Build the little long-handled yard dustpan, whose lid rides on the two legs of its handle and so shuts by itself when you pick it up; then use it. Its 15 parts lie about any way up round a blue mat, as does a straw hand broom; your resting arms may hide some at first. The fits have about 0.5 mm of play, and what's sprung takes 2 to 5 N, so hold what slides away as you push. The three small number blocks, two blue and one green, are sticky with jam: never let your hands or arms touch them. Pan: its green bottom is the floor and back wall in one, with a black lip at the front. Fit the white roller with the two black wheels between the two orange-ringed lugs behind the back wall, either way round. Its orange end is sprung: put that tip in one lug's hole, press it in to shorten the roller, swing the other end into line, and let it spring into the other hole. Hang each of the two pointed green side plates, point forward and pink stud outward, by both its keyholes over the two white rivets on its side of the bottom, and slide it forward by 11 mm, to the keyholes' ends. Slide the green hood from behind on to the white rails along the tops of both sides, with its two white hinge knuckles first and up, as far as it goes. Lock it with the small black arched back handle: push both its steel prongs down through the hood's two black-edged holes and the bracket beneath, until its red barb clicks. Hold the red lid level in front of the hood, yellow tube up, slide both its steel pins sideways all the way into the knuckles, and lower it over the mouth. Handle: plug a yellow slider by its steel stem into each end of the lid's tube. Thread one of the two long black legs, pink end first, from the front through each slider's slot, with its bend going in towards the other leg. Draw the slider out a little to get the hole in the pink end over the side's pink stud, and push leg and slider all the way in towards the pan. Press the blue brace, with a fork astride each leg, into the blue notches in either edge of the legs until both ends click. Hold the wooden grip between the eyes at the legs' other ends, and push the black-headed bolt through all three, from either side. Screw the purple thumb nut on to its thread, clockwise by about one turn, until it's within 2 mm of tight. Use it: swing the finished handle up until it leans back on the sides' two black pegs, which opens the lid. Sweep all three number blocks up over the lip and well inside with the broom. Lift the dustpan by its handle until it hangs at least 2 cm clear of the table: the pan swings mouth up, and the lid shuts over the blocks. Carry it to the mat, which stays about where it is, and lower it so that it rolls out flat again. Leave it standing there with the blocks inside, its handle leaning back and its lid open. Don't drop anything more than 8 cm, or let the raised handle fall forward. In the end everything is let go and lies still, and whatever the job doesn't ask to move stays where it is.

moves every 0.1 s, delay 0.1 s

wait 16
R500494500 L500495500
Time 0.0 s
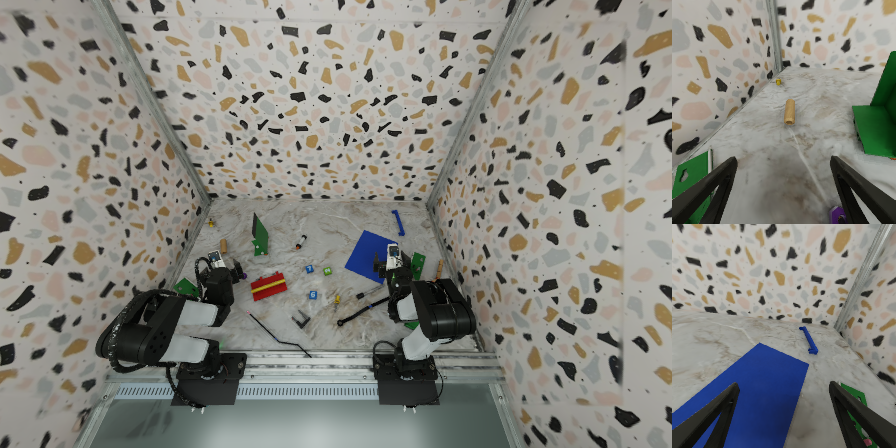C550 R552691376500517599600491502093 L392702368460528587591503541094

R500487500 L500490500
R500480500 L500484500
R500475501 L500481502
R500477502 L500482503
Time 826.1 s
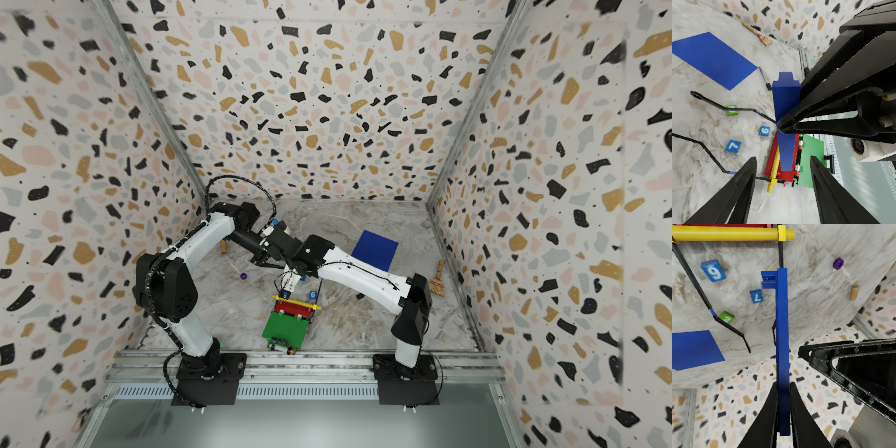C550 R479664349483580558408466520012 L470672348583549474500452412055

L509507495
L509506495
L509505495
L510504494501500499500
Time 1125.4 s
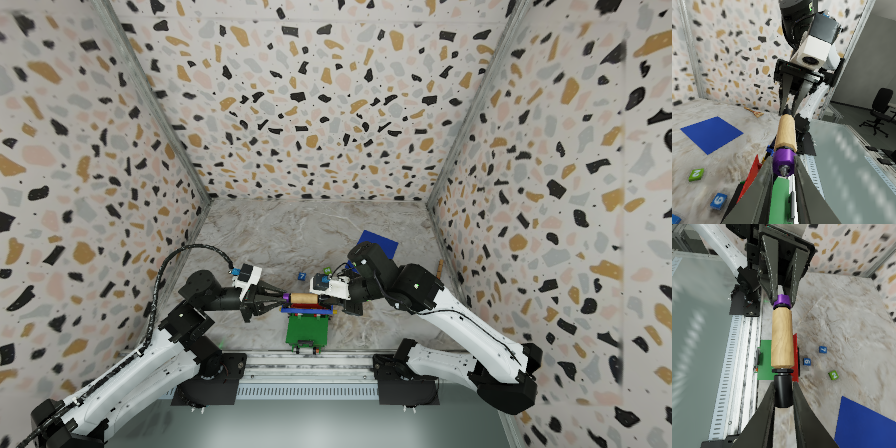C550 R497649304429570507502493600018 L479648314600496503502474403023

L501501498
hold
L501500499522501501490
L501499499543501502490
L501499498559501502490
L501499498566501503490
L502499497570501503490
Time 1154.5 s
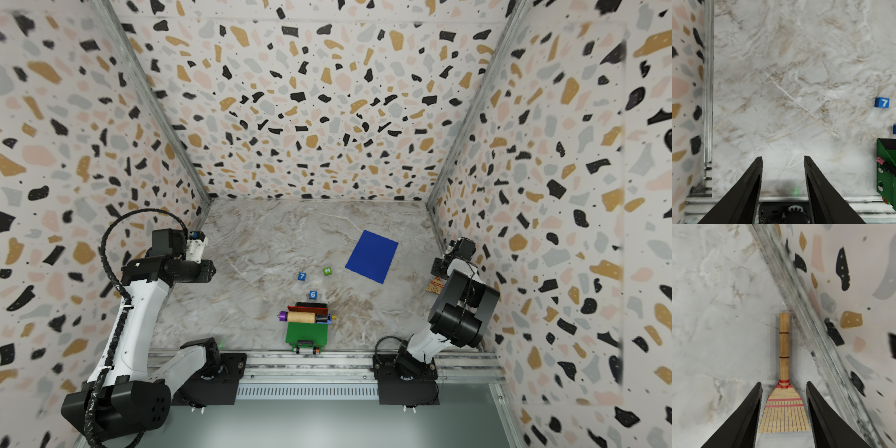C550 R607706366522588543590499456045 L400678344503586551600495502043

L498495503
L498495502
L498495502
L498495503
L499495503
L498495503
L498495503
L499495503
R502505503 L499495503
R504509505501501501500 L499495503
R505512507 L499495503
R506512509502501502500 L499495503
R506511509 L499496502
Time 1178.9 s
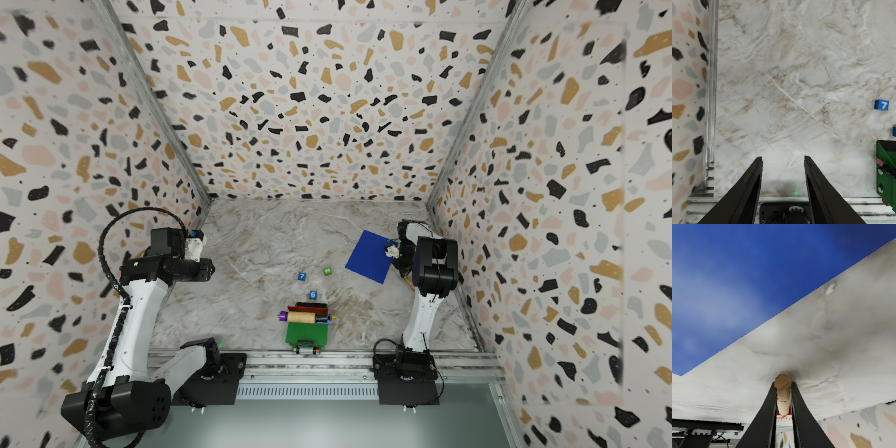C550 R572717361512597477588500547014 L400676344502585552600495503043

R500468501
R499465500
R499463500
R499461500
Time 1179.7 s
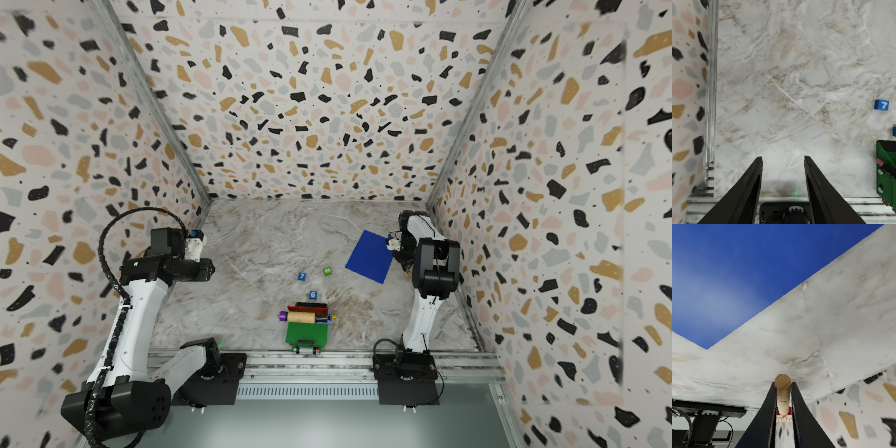C550 R571706363515597479588497548015 L400676344502585552600495503043

R477463528519499490490
R475458533524500490490
R471454538527501490490
R462447540531501491490
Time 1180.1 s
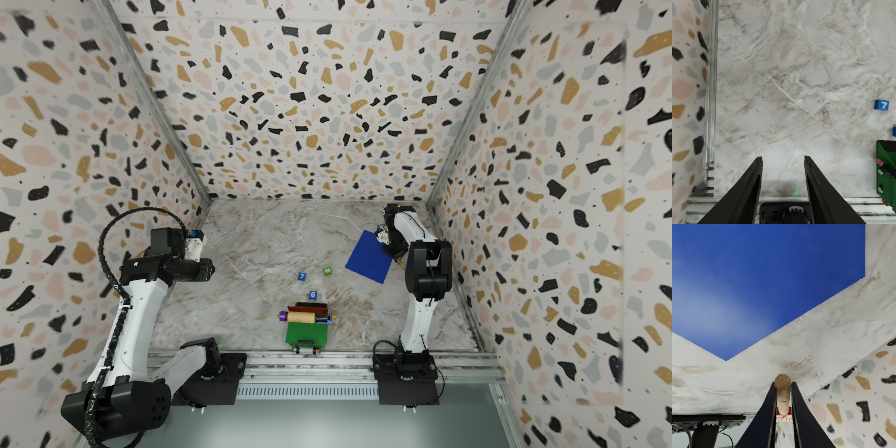C550 R562701370525597492584483552015 L400676344502585552600495503043

R456442541534501492490
R454439536535502495490
R454437533536503497490
R452436530537505501490
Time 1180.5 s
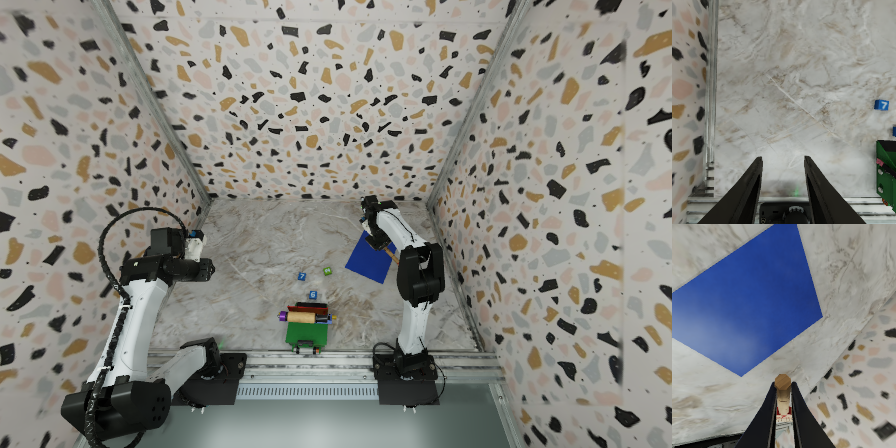C550 R550693379532594513579466550015 L400676344502585552600495503043

R449435528537506504490
R452439523535507507490
R455443520533507509490
R461447516530508510490
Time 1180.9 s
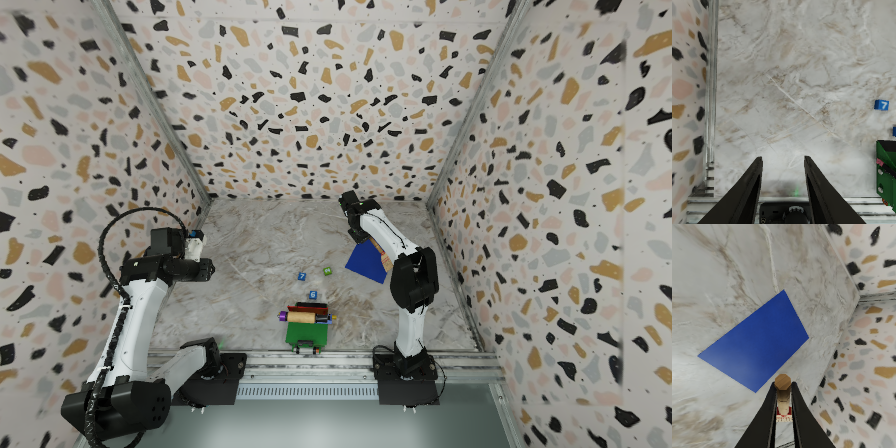C550 R532682386532587538579453540015 L400676344502585552600495503043

R460449515529508513490
R457450514529508515490
R457453513528508516490
R455457512526508518490
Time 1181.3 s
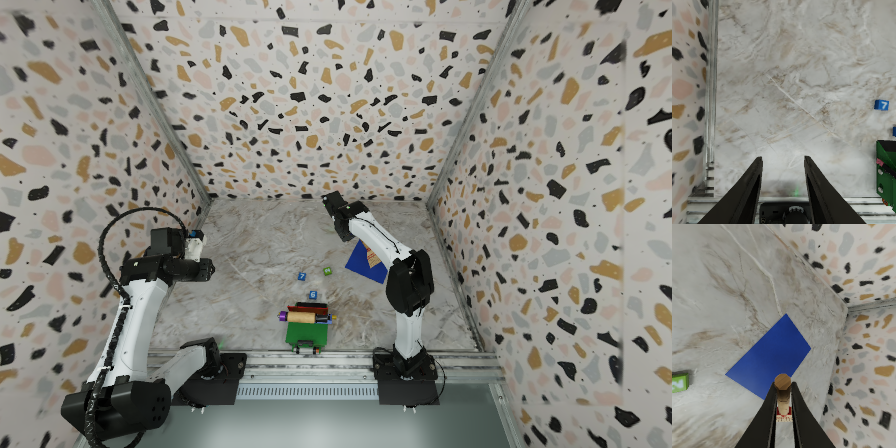C550 R519677388529581551583452529015 L400676344502585552600495503043

R453460511526509520490
R455465511524509520490
R454475511521509521490
R453483511519510523490
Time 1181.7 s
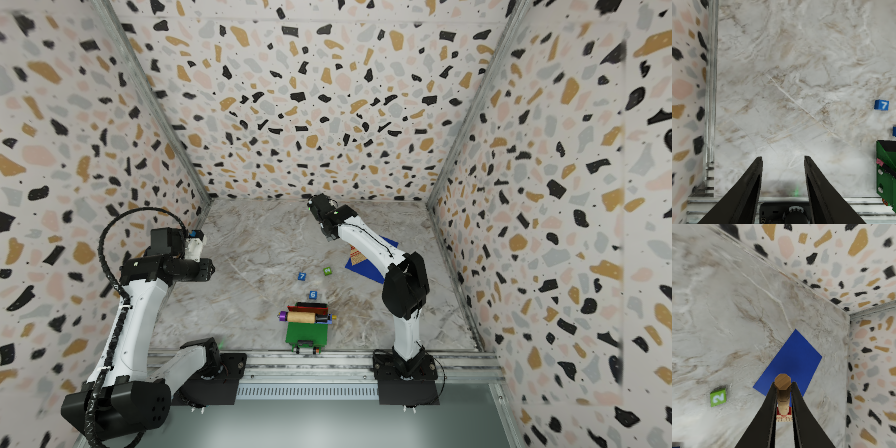C550 R505673388522575562589459519015 L400676344502585552600495503043

R453489512517510523490
R452494510516510524490
R451495509515510524490
R452495508514510524490
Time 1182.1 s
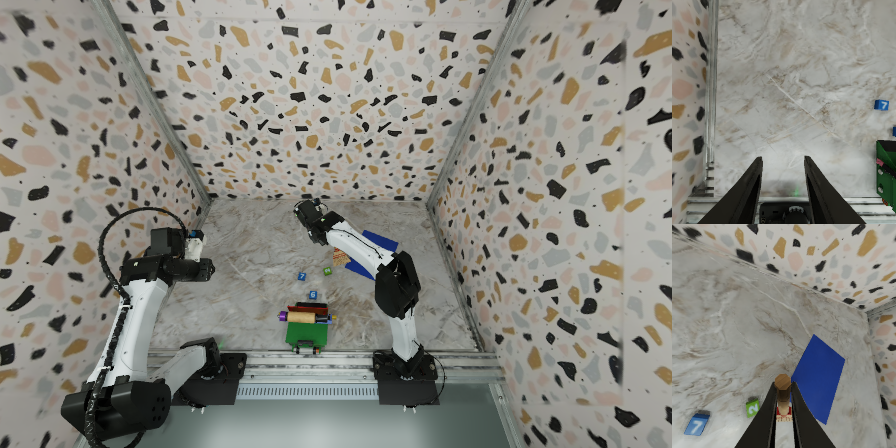C550 R493676389515573566595471511015 L400676344502585552600495503043

R464492508512509520490
R468489507511508519490
R471485507511508519490
R470485507511507518490
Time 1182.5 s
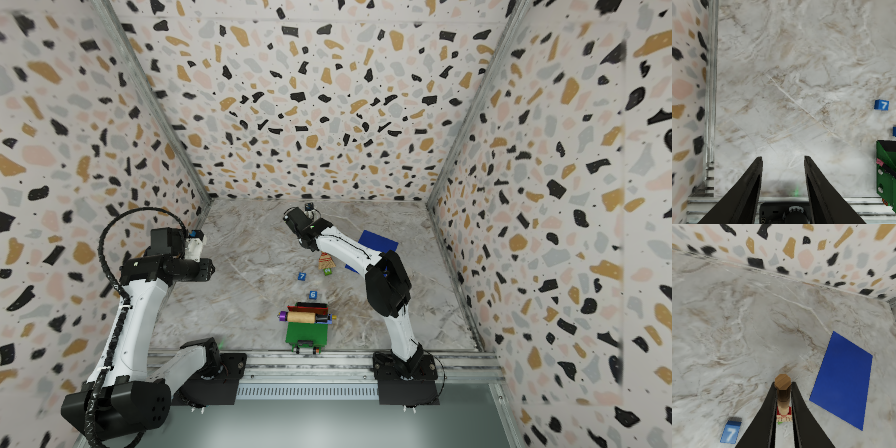C550 R484680389510572568598482504014 L400676344502585552600495503043

R470487506511506517490
R475486506510505514490
R478484507510504513490
R481483507509504512490
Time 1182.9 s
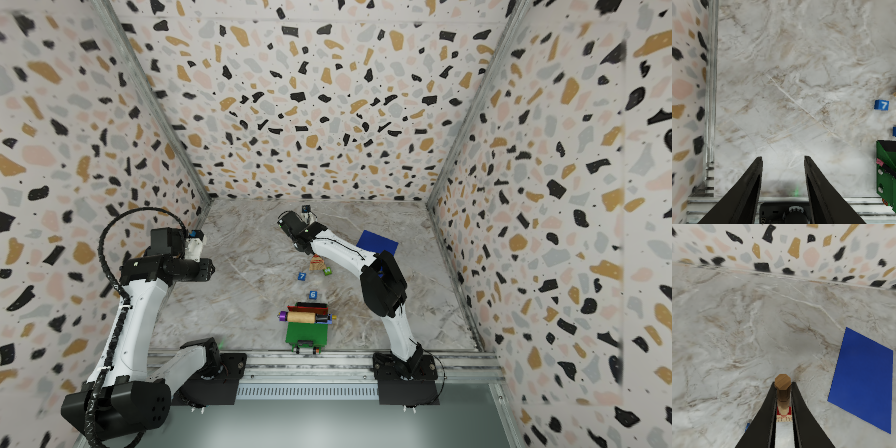C550 R478682388507572569599490500014 L400676344502585552600495503043

R481485506509504512490
R481487505508504511490
R481487505508504511490
R482487505508503511490
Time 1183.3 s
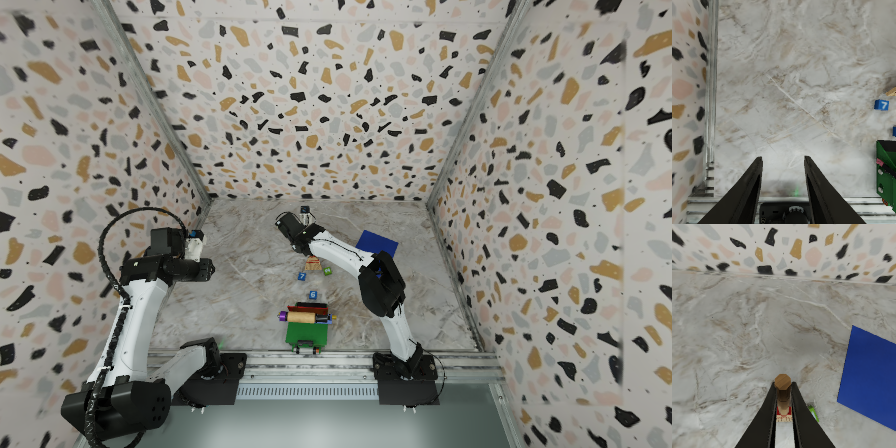C550 R475682388505571570600495498015 L400676344502585552600495503043

R485484506508503510490
R487483506508503509490
R489484506507502508490
R489484505507502507490
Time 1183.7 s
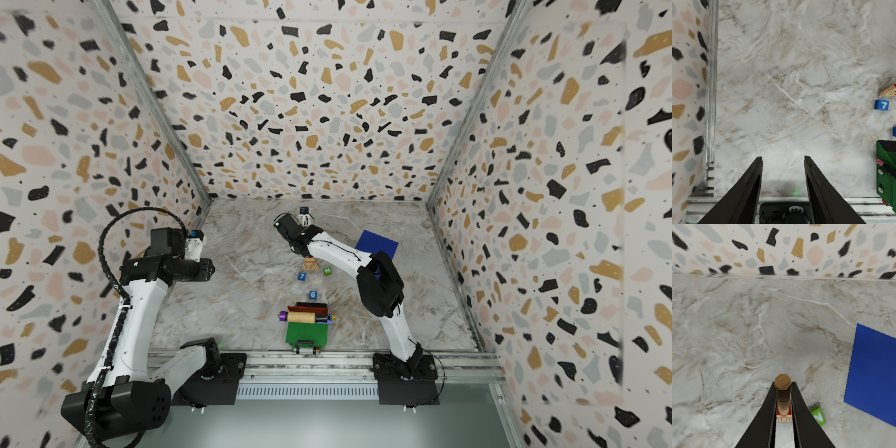C550 R474683388504570571600498497014 L400676344502585552600495503043

R489484505507502507490
R489484505507502507490
R490484505507502506490
R490484505507502506490
R490484505507502506490
R490484506507502506490
R490484506507502506490
R490484506507502506490
R490483506507502507490
R500500500500500500490
R500500500
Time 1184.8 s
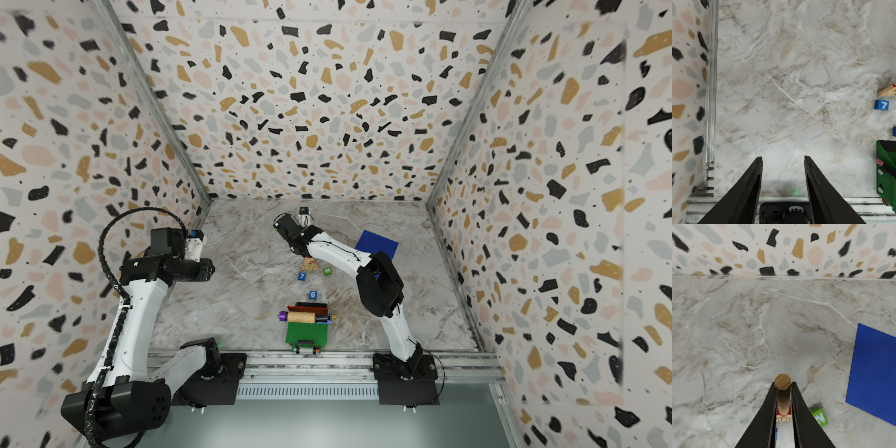C550 R473683388504570571600498497015 L400676344502585552600495503043

hold
R499498500
R498495501
R498495501
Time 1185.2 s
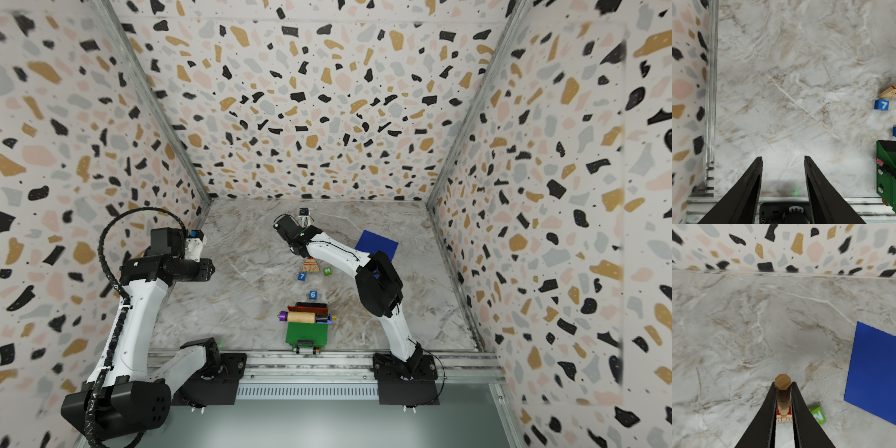C550 R474684388505571570600496497015 L400676344502585552600495503043

R499497501
R499499501500500501490
R499498501
R498496501
R497496501
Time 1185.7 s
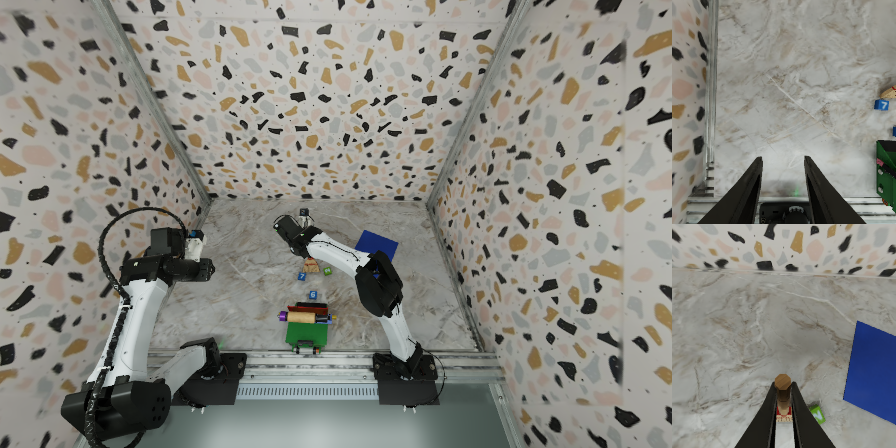C550 R474685388505571570600496497015 L400676344502585552600495503043

R497496500
R497496500
R498497501
R498497501
R498496501
R497496500
R497496500
R497496501
R498496501
R498496501
R497496501
R492486504505500505490
R486475507509501509490
R487476507509501509490
R489477507508502508490
R491479506507502507490
R492480505506501506490
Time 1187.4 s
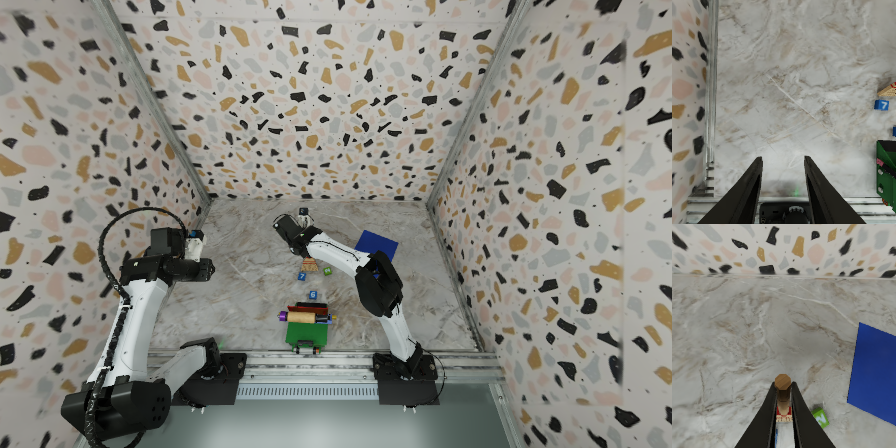C550 R473684388504570571600498497015 L400676344502585552600495503043

R492480505506501506490
R492480505506501506490
R492480505506501506490
R492480505506501506490
R492480505506501506490
R493481505506501506490
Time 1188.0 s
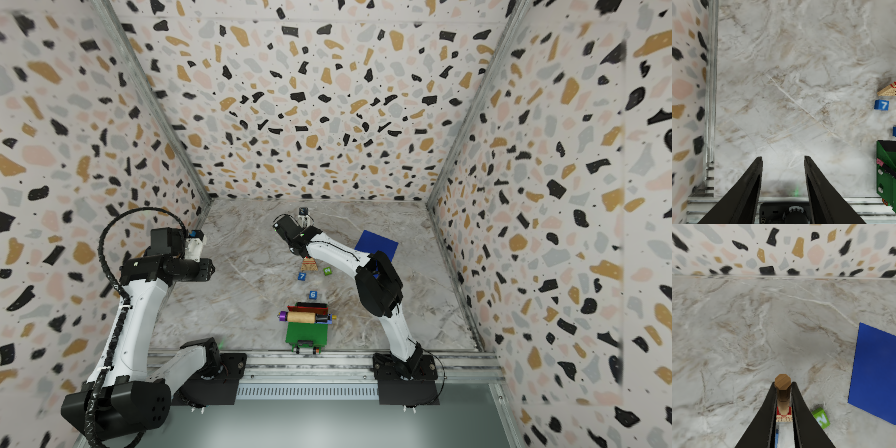C550 R473683389503569572600499496015 L400676344502585552600495503043

R495484504505501505490
R498488502503501503490
R499490501502501502490
R499490500
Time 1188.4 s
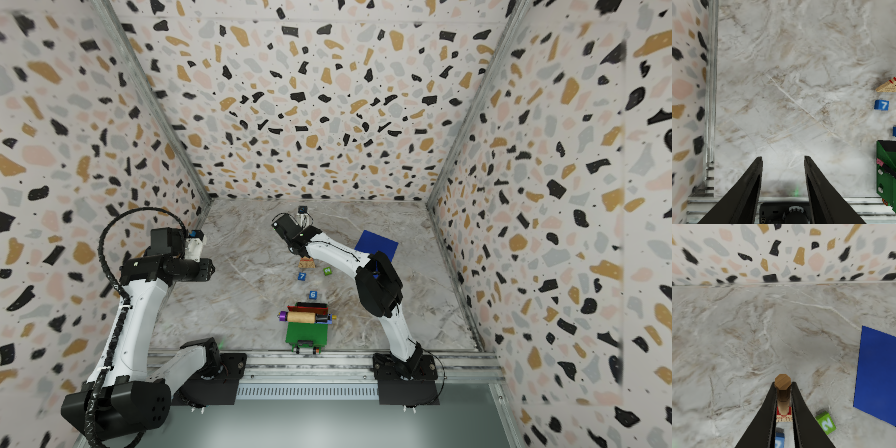C550 R471681390502567574600502496015 L400676344502585552600495503043

R500491500
R501494499
R501495499
R501495499
R501494499
R501494499
R501495499
R501494499
R501494499
R501495499
R501494499
R501495499
R501494499
R501494499
R501495499
R501495499
R501495499
R501495499
R501495499
R501495499
R501495499
R501495499
R501495500
R501495500
R501495499
R501495499
R499497501500497501490
R496499502500495501490
R496504502500495501490
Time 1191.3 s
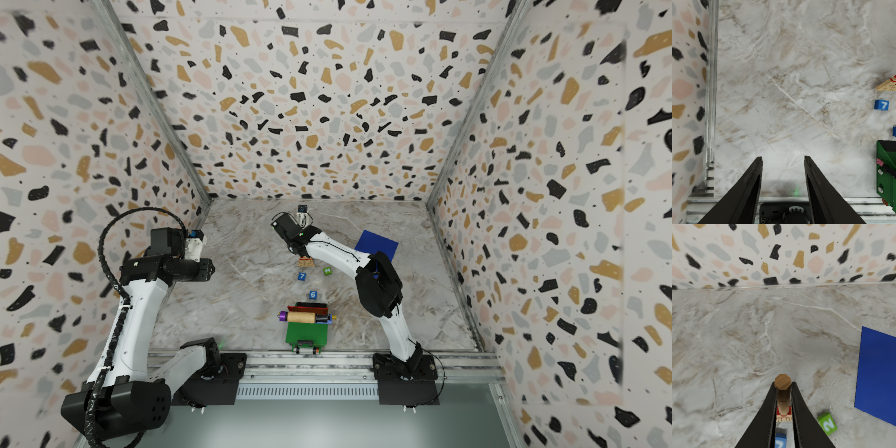C550 R471680390502566575600503495014 L400676344502585552600495503043

R497509501500495501490
R498515500499496501490
R499516499498497501490
R498509500499497502490
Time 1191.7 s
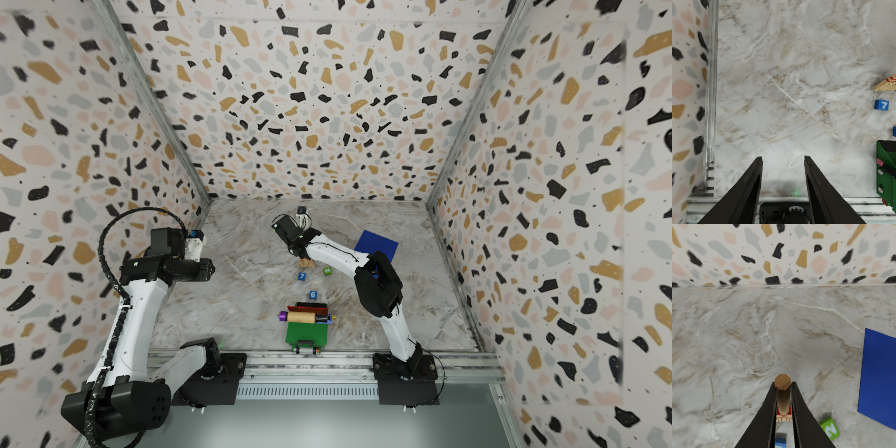C550 R470682390501566575600502497015 L400676344502585552600495503043

R498506500499497502490
R495506493497492501490
R493506486496486500490
R492506480495482500490
